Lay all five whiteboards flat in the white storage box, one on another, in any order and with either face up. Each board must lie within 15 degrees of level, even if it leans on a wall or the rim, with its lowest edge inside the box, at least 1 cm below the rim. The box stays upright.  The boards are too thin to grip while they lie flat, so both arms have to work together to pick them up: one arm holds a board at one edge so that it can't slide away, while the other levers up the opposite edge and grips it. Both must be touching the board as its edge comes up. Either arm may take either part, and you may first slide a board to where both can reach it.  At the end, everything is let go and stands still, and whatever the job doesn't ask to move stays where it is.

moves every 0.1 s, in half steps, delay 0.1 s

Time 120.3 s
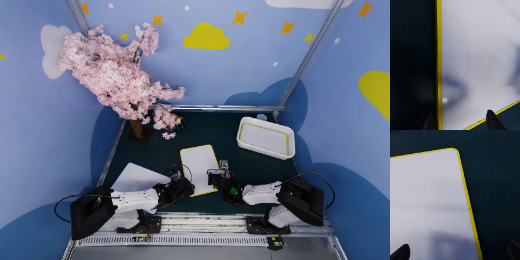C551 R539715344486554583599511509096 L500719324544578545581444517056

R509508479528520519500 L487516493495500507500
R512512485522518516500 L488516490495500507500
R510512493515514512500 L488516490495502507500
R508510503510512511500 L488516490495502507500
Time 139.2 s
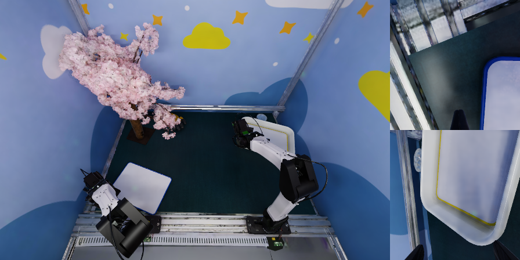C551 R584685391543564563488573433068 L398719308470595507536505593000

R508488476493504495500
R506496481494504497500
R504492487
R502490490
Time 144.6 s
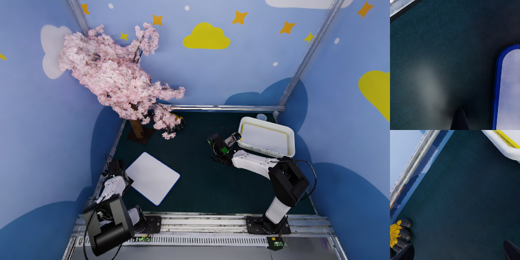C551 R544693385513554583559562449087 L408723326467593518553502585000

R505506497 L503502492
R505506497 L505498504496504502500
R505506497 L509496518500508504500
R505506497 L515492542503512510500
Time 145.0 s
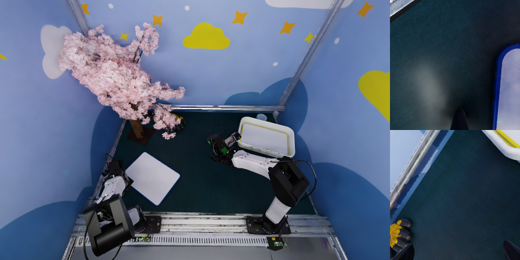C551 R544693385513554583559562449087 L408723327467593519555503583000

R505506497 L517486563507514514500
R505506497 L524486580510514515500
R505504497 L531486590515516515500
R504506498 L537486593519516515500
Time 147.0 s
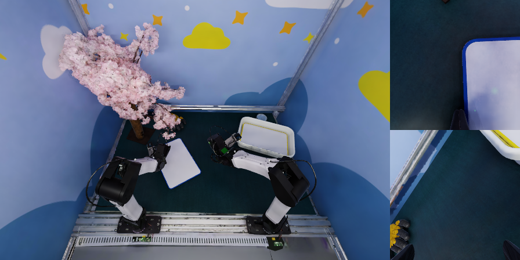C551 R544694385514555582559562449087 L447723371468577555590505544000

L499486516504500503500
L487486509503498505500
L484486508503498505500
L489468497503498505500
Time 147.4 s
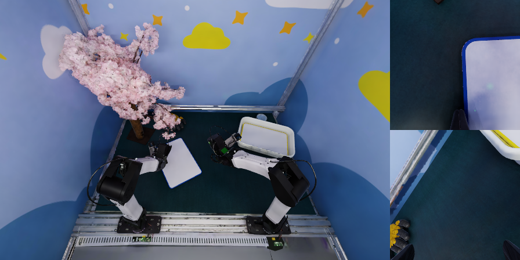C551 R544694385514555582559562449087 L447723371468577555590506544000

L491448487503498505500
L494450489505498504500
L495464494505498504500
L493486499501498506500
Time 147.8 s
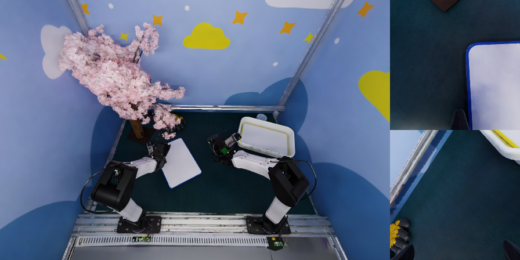C551 R544694385514555582559562449087 L446717369468576556590505544000

L493492499501498506500
L495490503503498505500
L496490505503498505500
L496490505
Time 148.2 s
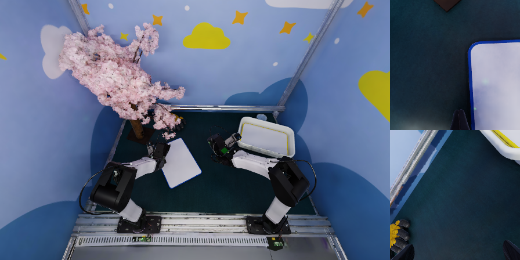C551 R544694385514555582559562449087 L446717369467576556590506544000

L497490504
L498492505
L501492506
L501492506
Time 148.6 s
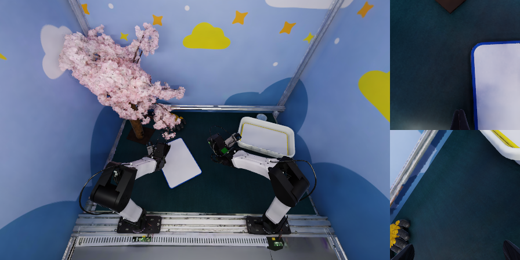C551 R544694385514555582559562449087 L445717368466576555589508545000

L503492505
L503494505
L503496505
L502498504
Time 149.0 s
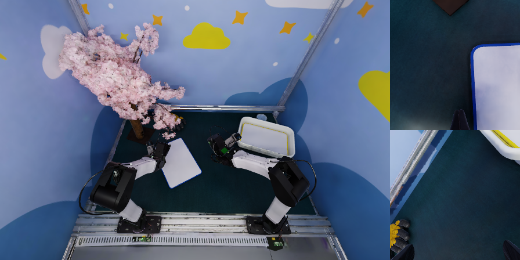C551 R544694385514555582559562449087 L445716369465575556589508545000

hold
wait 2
R490518498501496497509 L513488491501500493514
R483536498500490496509 L525474483502502486509
R464548492502480490505 L544468463502504474520
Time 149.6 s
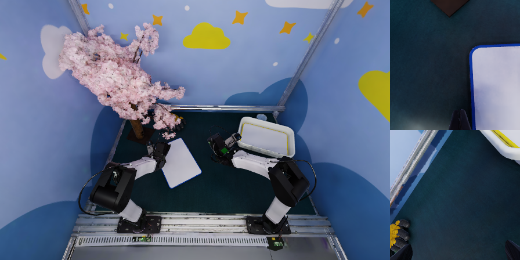C551 R544694385514555583560562449096 L446714368467575557590506544010

R446556488502472483500 L558472447502504465513
R440552489502470483500 L555490442498504465509
R437544488504468482500 L553512425490502463516
R437536488506466481500 L550528415482502462516
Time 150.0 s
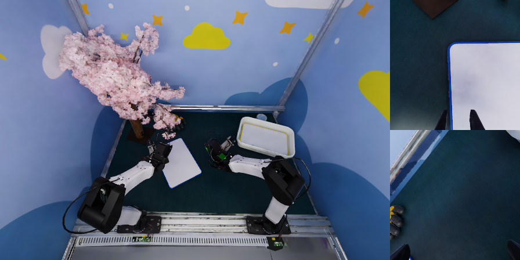C551 R538701382508553584570557457096 L455706364481575563591489541030

R442530488505468484500 L544530421482502466508
R439532482506466481500 L547530417483502464516
R437532479506464481500 L547534412482500462516
R442532480504466482500 L539536419481500465509
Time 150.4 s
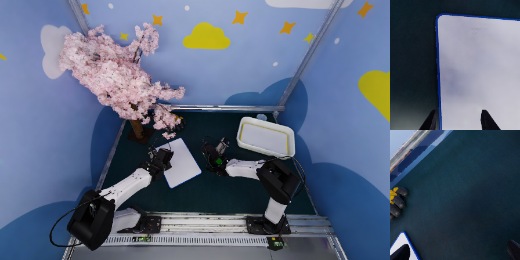C551 R531703379501550586579553468096 L462706355494578562589476539049

R441530477506466481500 L538538417479500464500
R440528475506464481500 L538544413476500463500
R444528475507466483500 L533546417476500467500
R439530469508462480500 L528552424476502472500
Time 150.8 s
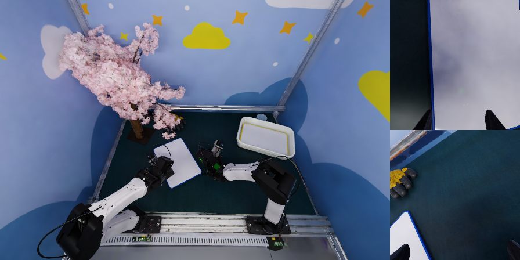C551 R523706375491548587588545484096 L470708342511581558584461538054

R434530464510460477500 L520556435478500475500
R426530457512456476500 L513562452482500482500
R423530452514454475500 L509560470487500489500
R427530450516454474500 L507554483489498492500
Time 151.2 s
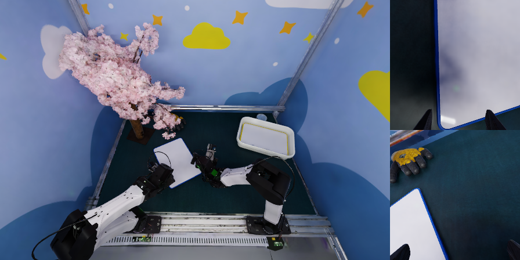C551 R515709368481545587594535503096 L471715335518584552581457541054

R431530450518454475500 L506552486491500496500
R447524464513464482500 L504540487493500495500
R458524472511472487500 L505528488493500495500
R464526478511476490500 L503518489495500496500
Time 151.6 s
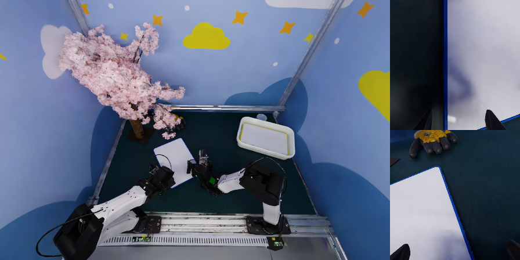C551 R508712362471543586595524519096 L471719335518584551580458542054

R470526482508480494500 L503518489494500497500
R476536485504484495500 L501520488494502497500
R482534491502488499500 L500520487493502499500
R483534493503490501500 L498518488493502499500
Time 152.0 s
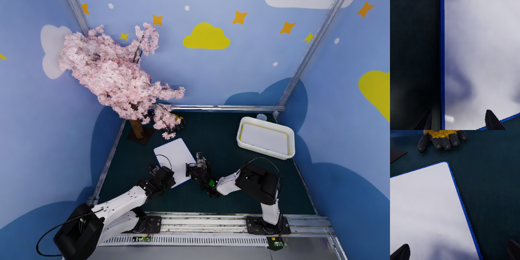C551 R506715361468540586594520526096 L472720335519584551580456542054

R486534491500492500500 L499514489
R488532490498492501500 L497512490
R489530488497492499500 L496512488
R489532488497492499500 L494510489
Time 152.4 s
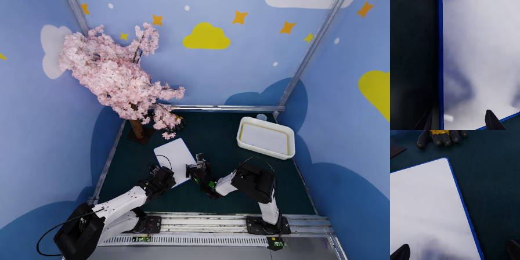C551 R506718361468540585594519527096 L472720335520584551579455541054

R489536488497492499500 L495510491
R489534488497492499500 L495510491
R489528488496492500500 L495510491
R487520489496492502500 L495508491
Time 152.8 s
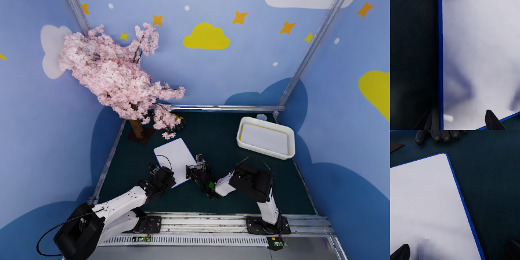C551 R506721360468541585595518527096 L472720335521584551579455541054

R488518490498492501500 L495508491
R488518490498492501500 L495508491
R488518490498492501500 L495508491
R491516491498494501500 L495508491
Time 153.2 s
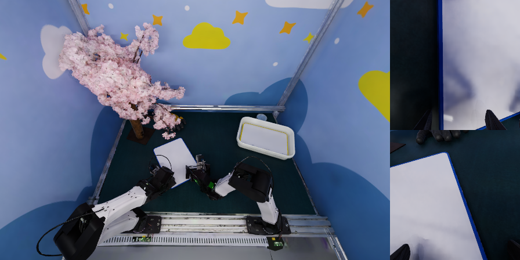C551 R505721360466541585594519528096 L473720335521584551579455541054

R495516491497494499500 L495508491
R498516492 L495508491
R499516494 L495508491
R499518494495498498500 L495508491
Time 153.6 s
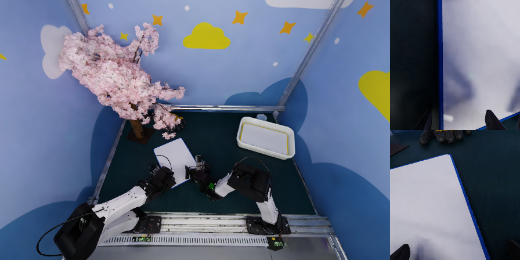C551 R505720360465539585594519529096 L473720335521584551579455541054

R501518493495498498500 L495508491
R501516493493498499500 L495508491
R502518495493500499500 L495510491
R502516495493500499500 L495508491
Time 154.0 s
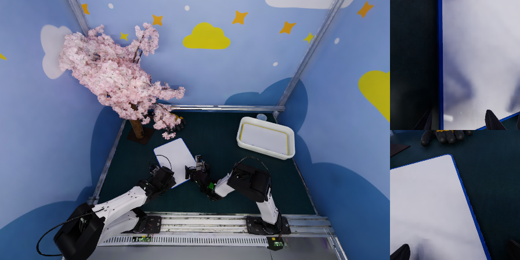C551 R505720360465539585594519530096 L473720335521584551579455541054

R502516495493500499500 L495508491
R502516495493500499500 L495508491
R502516495493500499500 L495508491
R485512488493496499500 L498510492
R465508480494494501500 L501510493
R454506472493492504500 L502512490494500501500
R448506469493488504500 L499514489492500502500
R456506471491486505500 L502512487491500500500
R450504470489482508500 L507512487492502497500
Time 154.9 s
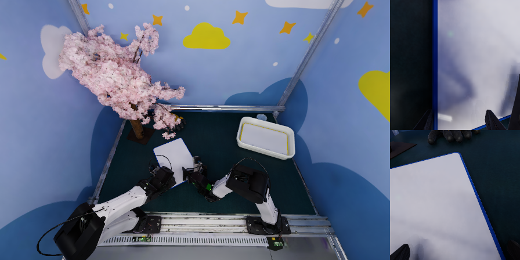C551 R501720358464539585593519531096 L473720335521583551579455542054

R437496461488476515500 L511508490491504496500
R421490453484468522500 L516504492493504495500
R420478454473466518500 L516504492493504495500
R421468456461464516500 L515504490493504495500
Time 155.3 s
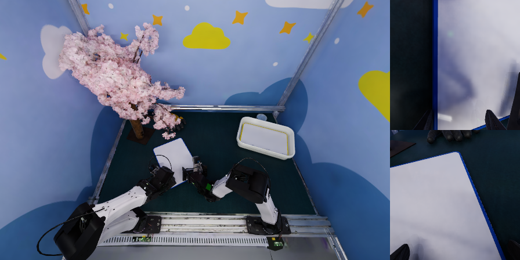C551 R501721358464540584593518531097 L473720335521583551579455542054

R421466453449462511500 L515504490493504495500
R421464449442460505500 L515504490493504495500
R423460448439460505500 L515504490493504495500
R426456444437460506500 L515504490493504495500
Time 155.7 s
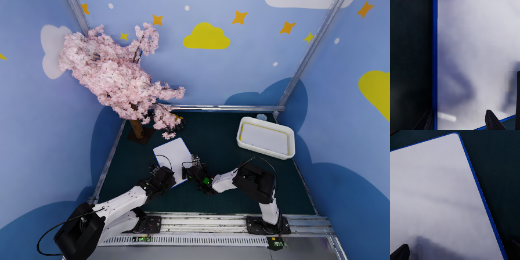C551 R500721358465557575594517530097 L473720335521583551579455542054

R428450440435460509500 L516504492493504495500
R430446440435462514500 L516504492493506495500
R435438441438464519500 L515504490493506495500
R441430443440464524500 L515504490495506494500
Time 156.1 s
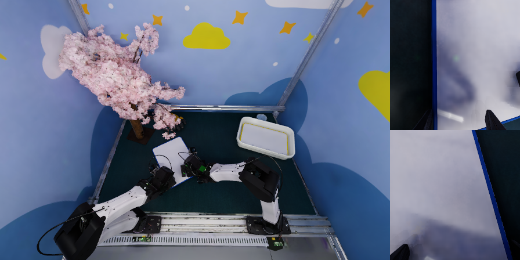C551 R500721358467578553593518531097 L473720335521583551579455542054

R443420446445464533500 L515504490495506494500
R444410453447466541500 L515504490493506495500
R447402460453466549500 L515504490493506495500
R449394468461468554500 L515504490493506495500
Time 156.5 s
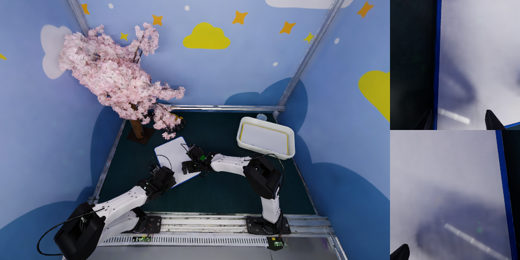C551 R500719354461588527590531529097 L473720335521583551579455542054

R456394476467468558489 L515506490493504495500
R460392485472468560489 L513506491493504495500
R462392493481470564478 L511506490494504497500
R463398499487472566483 L511506490494504497500
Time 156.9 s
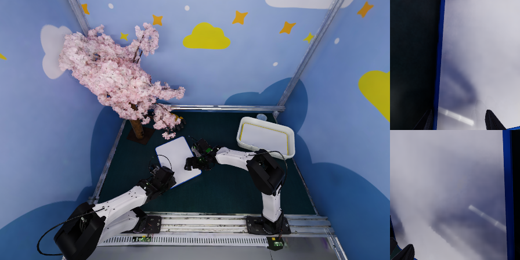C551 R502716353445583503582553522080 L473720335521583551579455542054

R465404502490472568473 L509506491494504497500
R466412500491472570481 L507506492495502498500
R468418499492472572471 L505506493
R475430500494474571480 L502504495496500500500
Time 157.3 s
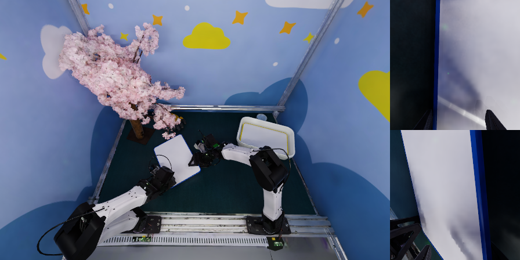C551 R501710354425566491564575518044 L473720335521583551579455542054

R489448508492480563470 L492500493498500501500
R498458513494484557480 L483494493
R497460515498488548476 L475482486
R497460515505492540485 L467472481
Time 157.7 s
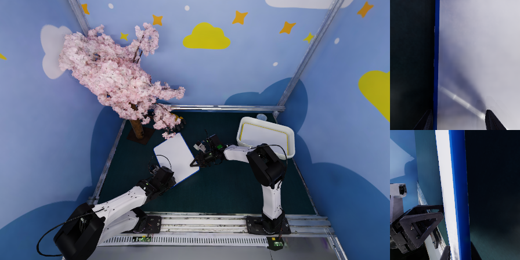C551 R500708352411540478538591515008 L472720334522584550578454543054

R499472516506498524493 L474470484
R505484513505502513494 L484464495503502505500
R503478514507502510494 L492462502503502505500
R503476514508502507494 L497454511506502503500
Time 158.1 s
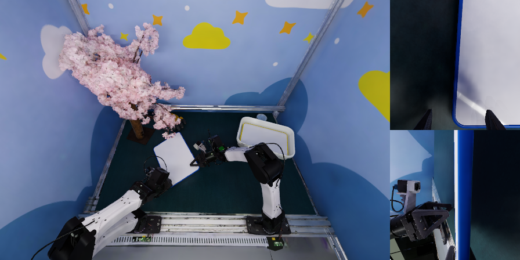C551 R500708353409534478532594512007 L468719330520586546579458545054

R501476515510502506494 L502446517510502502500
R501476515510500506494 L503446519512502501500
R501478515510500506494 L503448519509502500500
R500478513510500506494 L503450519509500500500
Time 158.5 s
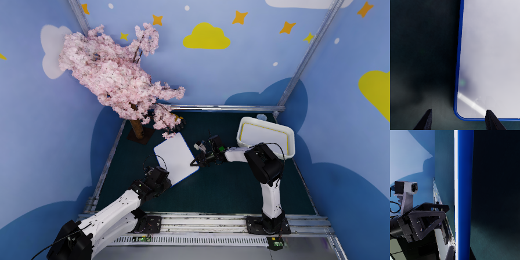C551 R501708353409534478532594512007 L468715330520587546579458545054

R498478510509500504494 L503450519511500499500
R497478506509498504494 L501456520512500501500
R496478505509498504494 L501460520511500499500
R496480505509498504494 L504464521511500499500
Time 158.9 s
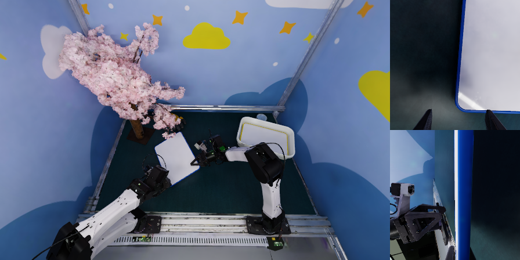C551 R501708354408534479532594512007 L468714329520587545579459545054

R496480505509498504494 L505464522512500498500
R496480505506498503494 L505464522512502498500
R497484504506500503494 L505464522512502498500
R498490501 L504468521512500498500
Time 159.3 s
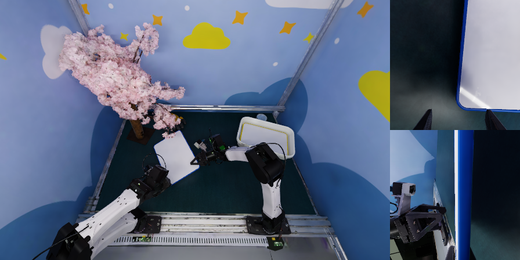C551 R501706355408533479531594515007 L468712330520587546579458545054

L502480512507500501500
R501504497 L499492507
R501506497 L497498504
R501506497
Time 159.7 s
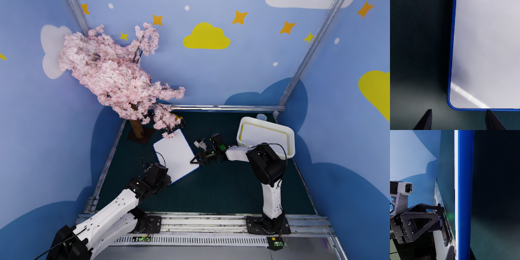C551 R500704355408533480530594517007 L468709332521584550579455543054

R501508497
R501508497
R503508496
R501506497
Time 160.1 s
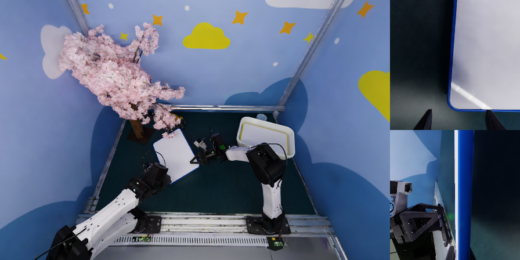C551 R500704355408532480529594517007 L468709332520584550579456543054

R501506497
hold
hold
hold
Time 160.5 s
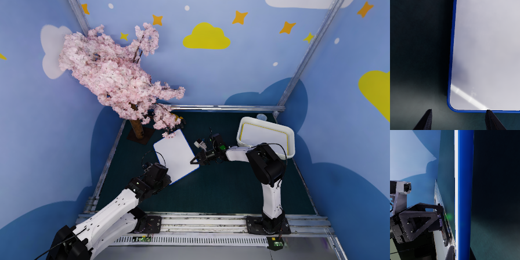C551 R501705355408533480530594516007 L468709332520584550579456543054

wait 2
R512490498499508498494 L506482524512506496500
R525478496500514500494 L513466547522512495500
R546462494500530500494 L517448568533518494500
R561444504505544502494 L523434578541522492500
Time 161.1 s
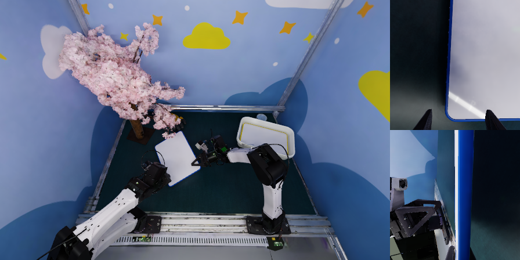C551 R504705351407533482532594511007 L468706336521581555580453538054

R566440513508552503494 L523422578544524493500
R562442524509554504494 L521416575543524496500
R542458528508544503494 L520428560534520496500
R538466530506542503494 L517422550532518497500
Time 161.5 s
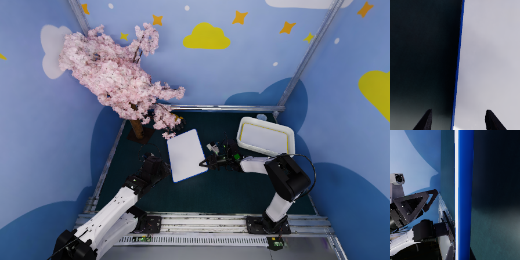C551 R515697349406533504533594505007 L469696346526570567582447523054

R542468528505544502494 L513418543529516499500
R542472525505542502494 L510420536527514500500
R550464530507548501494 L509422527520512499500
R554460535510554502494 L507432514513510500500
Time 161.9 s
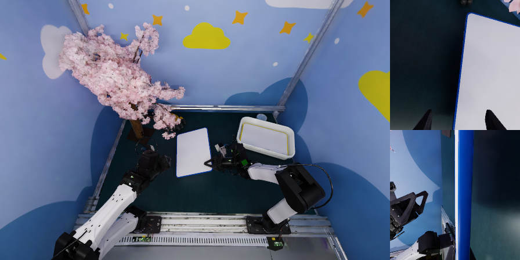C551 R520695349407533518534594499007 L469687351528563572583446515054

R564460536507560501494 L505454506508508498500
R568458539507564501494 L505476502504506498500
R567460546505566502494 L505496497
R570466547504566500494 L505496497
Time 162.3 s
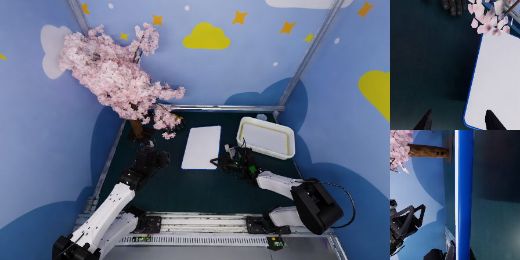C551 R528689350414532540532594494007 L469681353529561574584446511054

R573474550500568500494 L504494500
R575478549499568498494 L507492501504504498500
R577482552497568499494 L505492502
R580482553499568498494 L504492503
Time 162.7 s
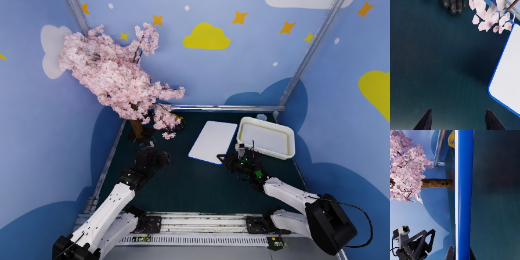C551 R538683356430530565528595486007 L469681352530561573584446511054

R578484554497568499494 L504492503
R580482553499568498494 L504494503
R580478558499568498494 L502494504
R583468563502568499494 L502494504
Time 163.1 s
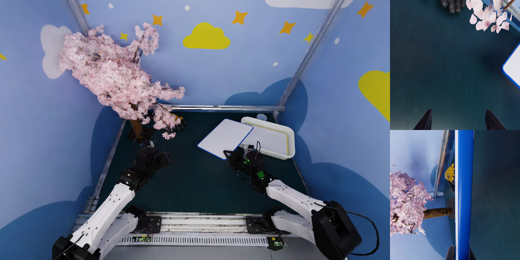C551 R548683362451533581524594476007 L470681352531560574584446510054

R584458569506570499494 L501496502
R585454573507570501494
R591462574506570499494
R595468574504570500494
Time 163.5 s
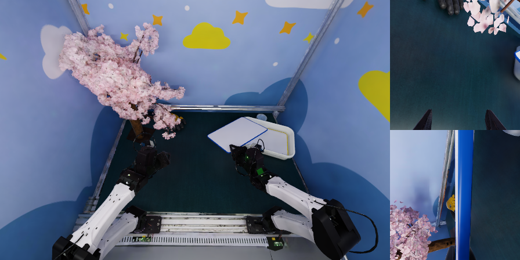C551 R556679369472532590517594472007 L470680352531560574583446509054

R600472574504570498494
R601472573504570498494
R580476553504556498494
R581480550504554498494
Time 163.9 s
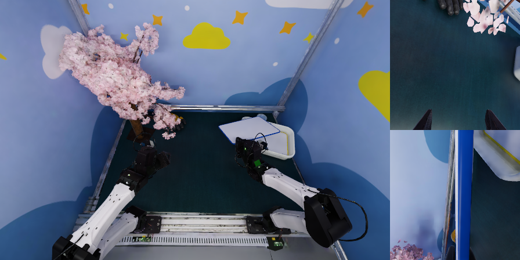C551 R568677381500532595508594468007 L470680352531560574583446509054

R584484553504554498494
R575486549503548496494
R581488550503550496494
R583490551503552496494
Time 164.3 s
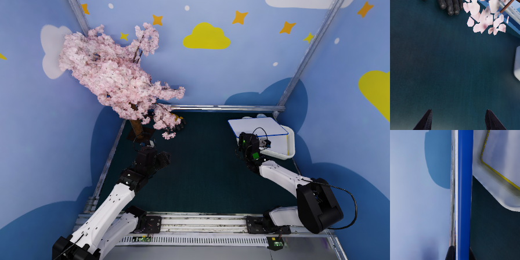C551 R575676387515532593502594467007 L470680352531560574583446509054

R580492549503550496494
R579502544503548496494
R575508535502544495494
R570510535502542495494
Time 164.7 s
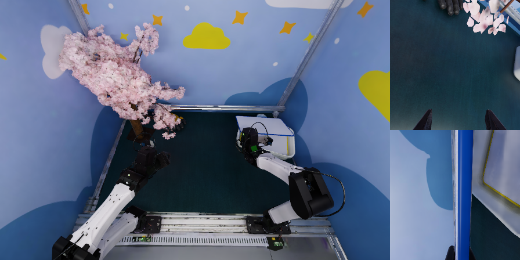C551 R585678396532533589496594467007 L470680352531560574583446509054

R563504530503538496494
R553496524504534495494
R544498515504528495494
R538504512504524495494
